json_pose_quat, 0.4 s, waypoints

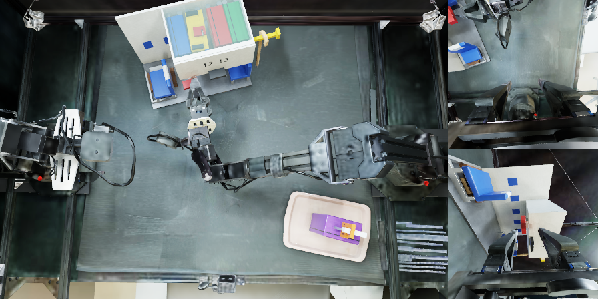R 166 81 144, 97 24 0, 1 -2 100, 46. L -16 278 205, 0 -30 -95, -100 0 0, 62. Camera -112 0 867, 17 1 -99, 1 -100 -1
{"right": {"position": [0.166, 0.081, 0.144], "rotation": [0.431, 0.442, 0.552, 0.560], "gripper": 0.046}, "left": {"position": [-0.016, 0.278, 0.205], "rotation": [0.106, 0.700, -0.698, 0.108], "gripper": 0.062}}

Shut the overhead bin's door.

{"right": {"position": [0.172, 0.087, 0.136], "rotation": [0.431, 0.434, 0.562, 0.557]}, "left": {"position": [-0.016, 0.278, 0.204], "gripper": 0.063}}
